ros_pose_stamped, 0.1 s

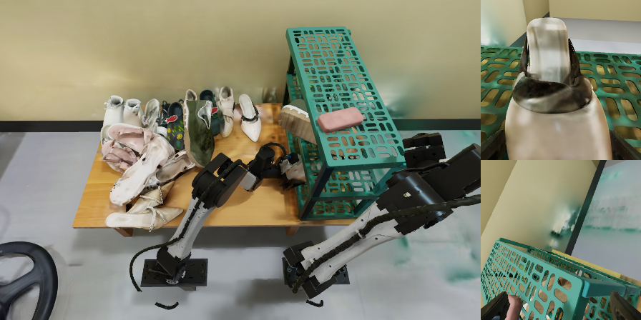R 162 -391 461, 74 -50 -45, -65 -36 -67, 93. L 355 -218 44, 11 -96 -27, -99 -12 0, 89. Camera -149 26 953, 53 -1 -85, -1 -100 1
right_pose: {position: {x: 0.1624, y: -0.3907, z: 0.4609}, orientation: {x: -0.640, y: 0.560, z: -0.521, w: 0.067}}
right_gripper: {position: 0.0932}
left_pose: {position: {x: 0.3548, y: -0.2182, z: 0.0442}, orientation: {x: 0.597, y: -0.530, z: 0.449, w: 0.401}}
left_gripper: {position: 0.0895}

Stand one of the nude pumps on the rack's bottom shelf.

right_pose: {position: {x: 0.1624, y: -0.3907, z: 0.4606}, orientation: {x: -0.640, y: 0.560, z: -0.521, w: 0.067}}
left_pose: {position: {x: 0.3529, y: -0.2200, z: 0.0467}, orientation: {x: 0.594, y: -0.530, z: 0.450, w: 0.405}}
left_gripper: {position: 0.0539}
